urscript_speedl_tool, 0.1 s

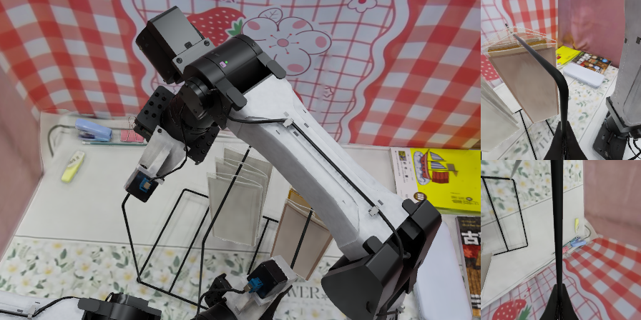R -123 507 365, -50 84 20, -78 -54 32, 3. L 57 569 170, 75 36 56, 59 4 -81, 3. Camera 803, 0 83 56, 100 0 0

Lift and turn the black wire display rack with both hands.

speedl(in_tool([0.000, 0.000, 0.000, 0.00, 0.00, 0.00]), a=5) # right
rq_move(255) # right
speedl(in_tool([-0.015, -0.001, 0.005, 0.00, 0.00, 0.00]), a=5) # left
rq_move(255) # left
